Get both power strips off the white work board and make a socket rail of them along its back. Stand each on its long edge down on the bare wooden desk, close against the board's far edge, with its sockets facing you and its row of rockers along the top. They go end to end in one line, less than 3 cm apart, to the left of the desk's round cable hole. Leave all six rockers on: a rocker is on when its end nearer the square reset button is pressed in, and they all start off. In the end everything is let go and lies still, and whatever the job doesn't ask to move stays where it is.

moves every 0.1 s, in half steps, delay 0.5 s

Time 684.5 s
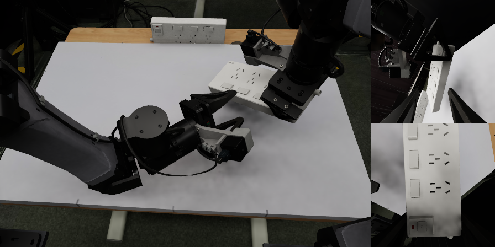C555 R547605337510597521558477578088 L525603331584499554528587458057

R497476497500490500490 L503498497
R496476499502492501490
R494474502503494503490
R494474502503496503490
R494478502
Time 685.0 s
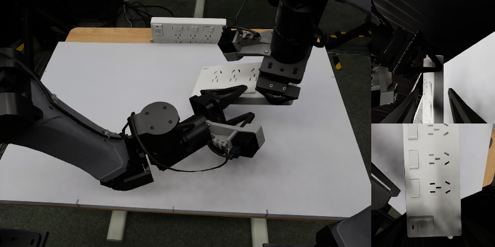C555 R543601341511598517537480591088 L529601332585496553529587459057

R496486499 L501496498
R497494497 L499494498
R497496497 L499494498
R496496499 L500494500
R496496501 L500496500
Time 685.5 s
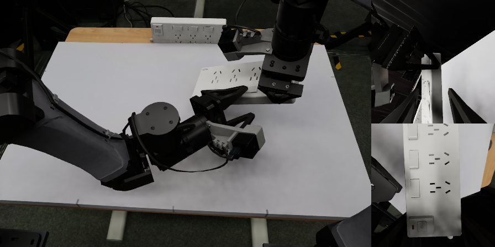C555 R543599341511598518534479591088 L529602331585497552528588460057

R496496501
R496496501
hold
hold
hold
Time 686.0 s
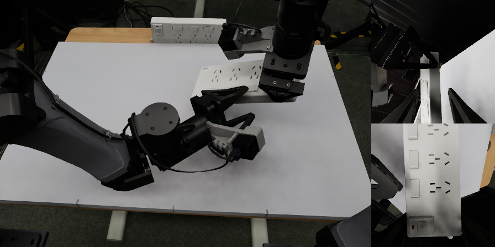C555 R543599341512598518534479592088 L529601331585496552528588461057

L508498506
L516498512
L519498515498498499500
L517506514
L511512509
L509516510495498506500
L510518514495498506500
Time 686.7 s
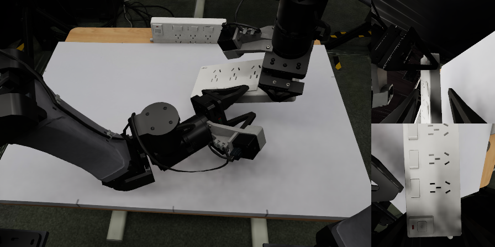C555 R543599341511598518534479592088 L530600332585494552529588462057

L513520515496498507500
L512520517494498508500
L507522515494498508500
L502524512495498510500
L497528511493498511500
